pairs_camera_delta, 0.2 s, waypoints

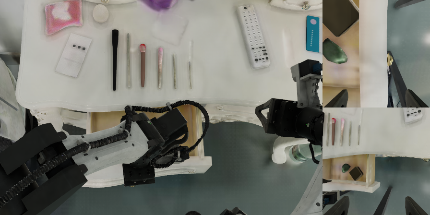R 235 10 791, -37 -18 91, 92 9 39, 70. L -60 135 907, -11 35 93, 12 93 -34, 71. Camera 895, 11 -34 -93

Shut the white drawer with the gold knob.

R: position x=+0 y=+0 z=+1 rotation rx=-0.3 ry=-0.2 rz=+0.0 grip=+1 | L: position x=-3 y=+1 z=-5 rotation rx=-0.3 ry=-0.8 rz=+0.2 grip=+1
